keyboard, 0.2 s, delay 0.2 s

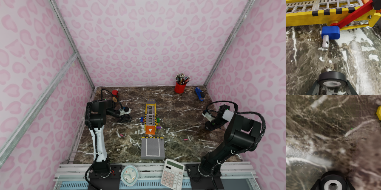R 491 862 405, -6 99 15, 94 0 35, 39. L -125 850 475, 83 54 -12, -6 -11 -99, 39. Camera 876, -1 76 65, 100 2 0

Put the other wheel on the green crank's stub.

R> x12 L> d7 f3 l2 x11
